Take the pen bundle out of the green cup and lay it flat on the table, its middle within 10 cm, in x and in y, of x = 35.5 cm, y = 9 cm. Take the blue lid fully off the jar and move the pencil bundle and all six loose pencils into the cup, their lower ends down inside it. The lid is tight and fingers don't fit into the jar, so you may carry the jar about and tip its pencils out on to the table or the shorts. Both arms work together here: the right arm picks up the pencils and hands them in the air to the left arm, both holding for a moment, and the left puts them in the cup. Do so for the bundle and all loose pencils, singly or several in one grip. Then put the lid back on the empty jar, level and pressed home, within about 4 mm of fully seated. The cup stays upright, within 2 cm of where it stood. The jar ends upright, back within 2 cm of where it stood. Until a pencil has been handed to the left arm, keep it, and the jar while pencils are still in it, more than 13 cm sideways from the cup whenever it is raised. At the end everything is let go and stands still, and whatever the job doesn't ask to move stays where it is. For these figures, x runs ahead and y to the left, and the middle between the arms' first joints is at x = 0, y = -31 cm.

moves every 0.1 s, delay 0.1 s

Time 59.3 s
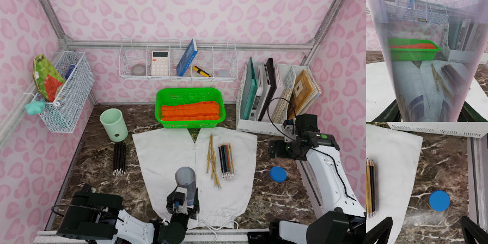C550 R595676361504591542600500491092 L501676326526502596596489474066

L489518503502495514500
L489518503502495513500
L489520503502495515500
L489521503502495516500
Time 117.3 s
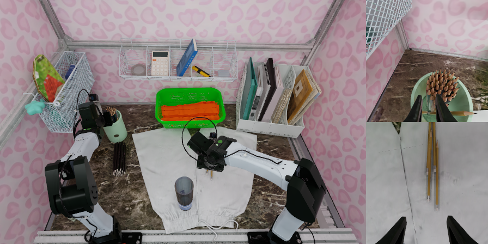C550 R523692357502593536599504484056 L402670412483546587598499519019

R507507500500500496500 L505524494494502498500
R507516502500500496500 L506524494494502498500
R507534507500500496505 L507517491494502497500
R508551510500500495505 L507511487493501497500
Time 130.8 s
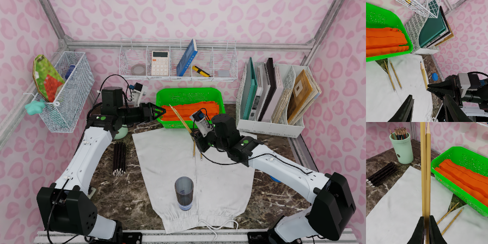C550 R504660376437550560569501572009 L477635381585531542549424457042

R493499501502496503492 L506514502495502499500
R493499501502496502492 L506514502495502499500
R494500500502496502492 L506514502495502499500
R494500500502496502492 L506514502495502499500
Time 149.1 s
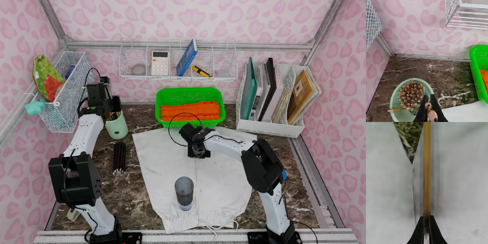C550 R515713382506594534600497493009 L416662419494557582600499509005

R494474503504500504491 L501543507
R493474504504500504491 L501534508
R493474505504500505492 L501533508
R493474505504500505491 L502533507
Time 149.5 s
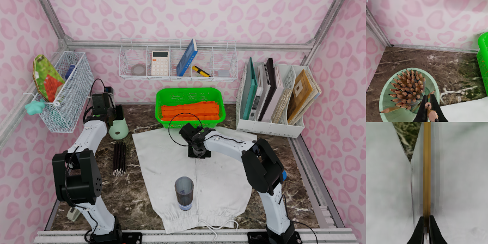C550 R515713381506594533600496493009 L416671419494557582600499509005

R492475505505500505492 L502532507
R492474505505500505492 L502526506
R492474505505500505491 L502520506
R493475505504500504491 L502517505499501499514
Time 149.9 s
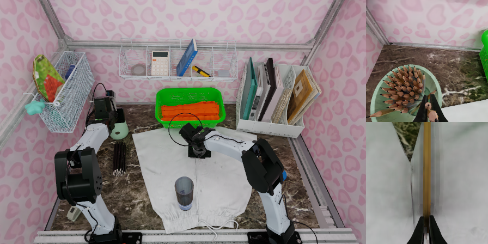C550 R515712381506594533600496493009 L416675419493556582600499509005

R493475504504500504491 L502517504498501499509
R493475505504500504491 L502519504497501499506
R493476505504500504492 L502519503497501499500
R493476505504500505492 L502519503497501499500
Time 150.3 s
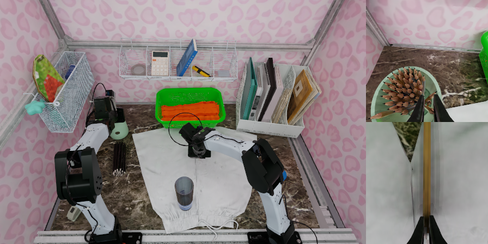C550 R515712381506594533600496493009 L416674419493555583600499509014

R493476505504500505492 L502519503497501499500
R493476505504500505492 L502519503497501499500
R493476505504500504492 L502519503497501499500
R493476505504500504491 L502517502
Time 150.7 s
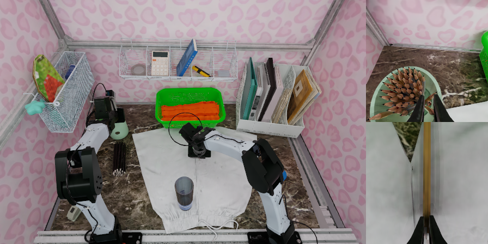C550 R515712381506594533600496493009 L416676420494556582600498509014

R493476505505500504492 L502503499
R493477505505500505492 L502489497
R493477505504500504491 L502475493
R494477504504500504492 L502461489
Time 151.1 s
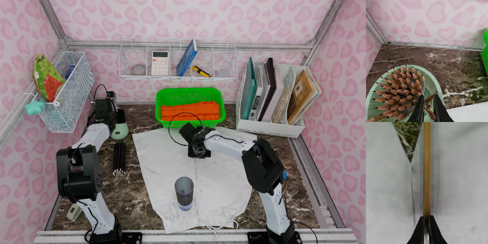C550 R515712381506594533600496493009 L416678420494558581600498509014

R493477504504500504492 L504446482500502500500
R493477504504500504492 L505434475502502500500
R493477504504500504492 L506431470503503501500
R493477504504500504492 L506436467502504501500
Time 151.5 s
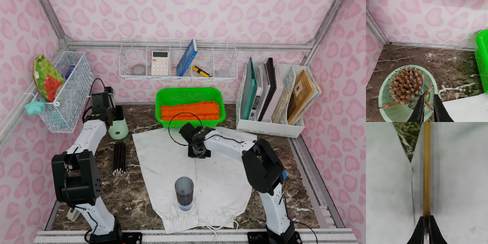C550 R515712381506594533600496493009 L417664415495558581600497508014

R493477505505500504492 L505453472501503501500
R493477505505500504492 L504468477499503501500
R493478505504500504492 L503481485499503501500
R494481504504500504492 L502486490
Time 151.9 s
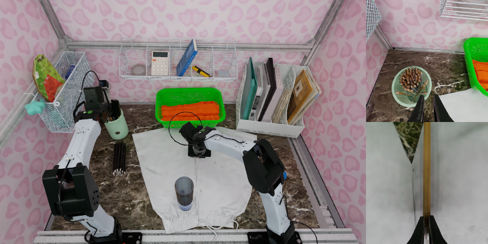C550 R515710382505594534600497493009 L419655410498558581600496506014

R494483503503500503492 L501485492
R495484502503500503492 L500483494502501502500
R495485502503500503492 L500482495502501502500
R495484503503500503492 L500481495503501502500
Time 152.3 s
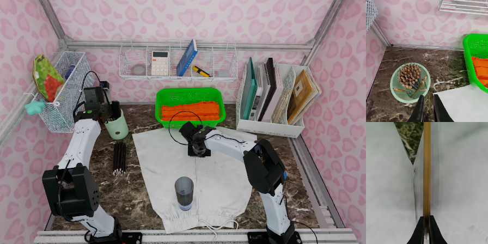C550 R515710382505594535600498493009 L419656409498560580600496505014

R495485502503500503492 L500480495503501502500
R495485502503500503492 L500480496503501502500
R495485502503500503492 L500480496503501502500
R495485502503500503492 L499480496504501502500
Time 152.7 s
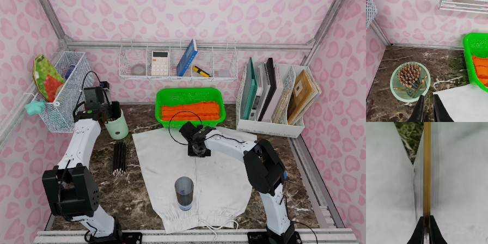C550 R515710382505594535600498493009 L419656409498560580600496505014

R495485502503500503492 L499481496504501502500
R495485502503500503492 L500481496504501502500
R496486502502500502492 L500481496504501502500
R497490502 L500481496504501502500
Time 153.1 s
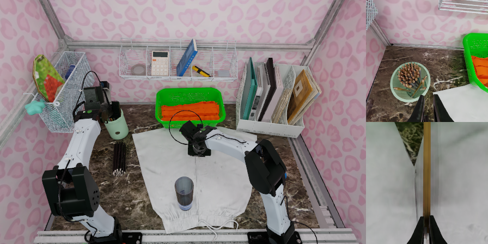C550 R514707382503593536600499493009 L419656409498560580600496505014

R498496501 L499481496504501502500
L499481496504501502500
L500482497503501502500
L500484497503501502500
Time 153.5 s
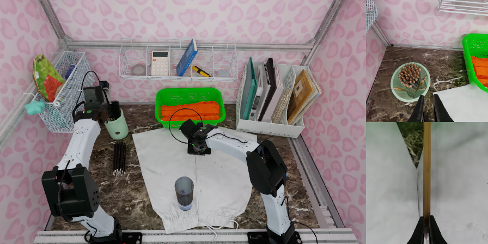C550 R514706383503593537600500493009 L419655409498560580600496505014

L499485497503501502500
L499485497503501502500
L500485497503501502500
L500485497503501502500
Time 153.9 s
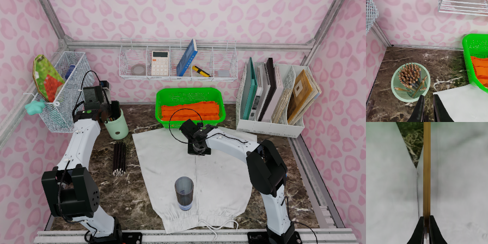C550 R514706383503593537600500493009 L419655409498559580600496505014

L500485497503501502500
L499485497503501502500
L499485497503501501500
L499487497
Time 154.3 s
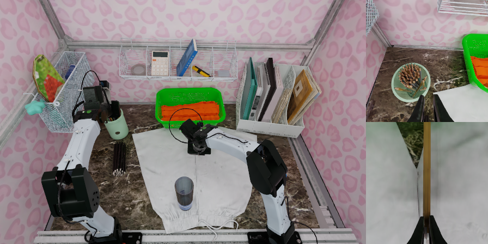C550 R514706383503593537600500493009 L419654408498559581600497504014

L499488498
L499489498
L499490498
R500499493 L504487496501501499500
R500497485 L508484493500503497500
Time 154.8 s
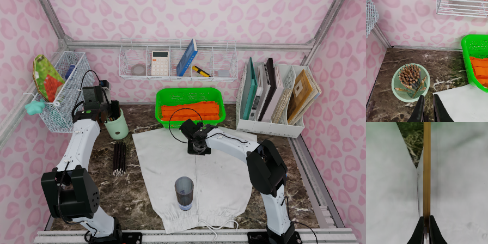C550 R514706383503593537600500493009 L420654408499559581600497504014

R501489472501499501492 L522476485499507491500
R500481460502497501492 L534471477497511486500
R498461465508490503492 L548467469495515480500
R495446477514484506492 L557466465494518476500
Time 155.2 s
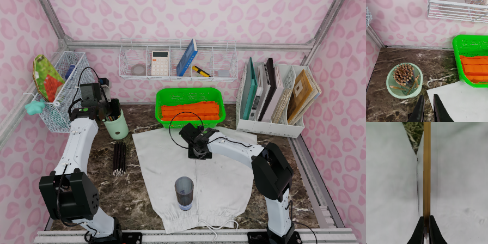C550 R513701373500593537600502496009 L426646404511559580599488496014

R495442491519479507492 L562472464491519474500
R493444500522475507492 L562479464489520472500
R488454506524472506492 L562486466488520472508
R484462509524469506492 L561490468488520471508
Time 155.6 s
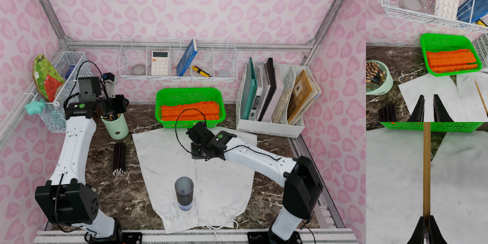C550 R513681370482583553598510518009 L443638396540557572591464479017

R480466511524468507492 L560492471488521471511
R477464513525467508492 L559492474489521471507
R477461515526467510492 L556495477490520472510
R477458514526467510492 L554500479490520473507
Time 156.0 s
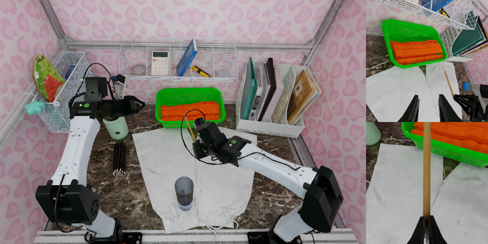C550 R509673372461570560588509547009 L461635389567549556572439467031

R477461511524470510492 L546501484491517477507
R478464508522473509492 L538497487493514479500
R481473504518478508492 L527495492496511484500
R485479502514483506492 L519498494496508488500
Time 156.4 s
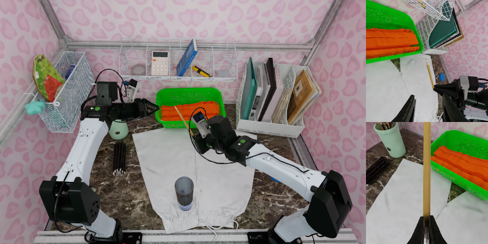C550 R505664376442556560574504567009 L473636385582538542554424463037

R489485500510488505492 L512498496498505492500
R492488500508492504492 L507501497498503495500
R495491500506495503492 L505503498497502497500
R496493500505496503492 L503502498498502498500
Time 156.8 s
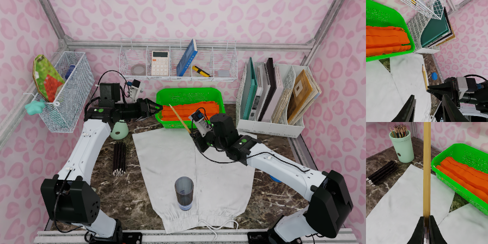C550 R503661376437551558569502573009 L475635385585534540549421462037

R497494500504497503492 L503502498498502498500
R497494500504497503492 L503502498498502498500
R498494500504498503492 L503503498498502499500
R498494500504498503492 L503503498
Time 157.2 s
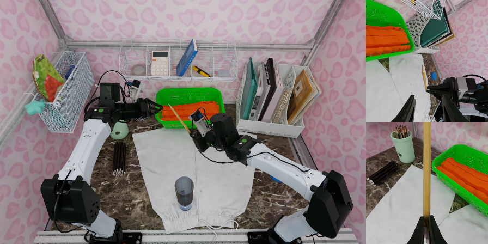C550 R502661376436551558568502573009 L475635385585533540548421462037

R498494500504498503492 L503503498
R498495500504498503492 L503503498
R498495500504498503492 L502503498
R498495501504498502492 L502503499
R498494501503498502492 L501503499
R498495501503498502492 L501503499
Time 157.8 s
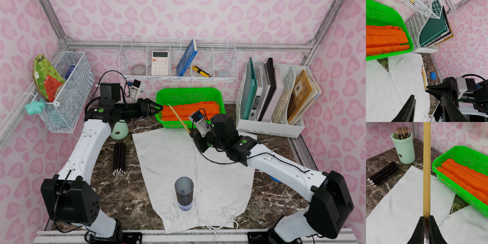C550 R502661376436550558568502573009 L475634384586533539548421462037

R498495501503498502492 L501503500
R498495501503498502492 L501503500
R498495501503498502492 L501503500
R499495501503499502492 L501503500
R499495501503499502492 L501503500
R499496501503499502492 L501503500
R499496501502499502492 L501503500
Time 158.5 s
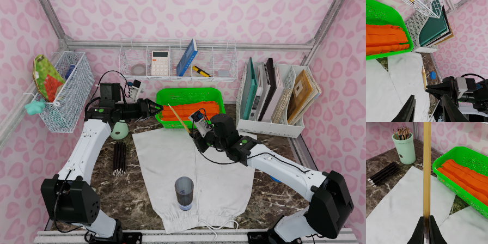C550 R502661376435550558567502574009 L475635384586533538547420462037

R499496501502499502492 L500502501
R499496501502499502492
R499496501502499502492
R499496501502499502492
R499496501502499502492 L505503504
R499496501502499502492 L511505507
R499497500 L519508511
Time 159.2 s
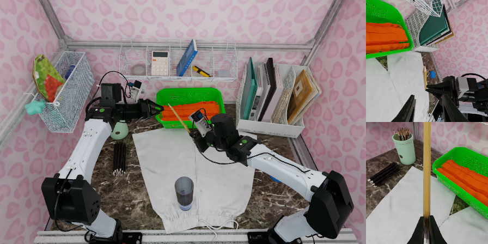C550 R502660376435549558567502574009 L477636384587533536547420463037

R499498500 L522510516
L522511520501497500500
L521512522501496500500
L516511520501496500500
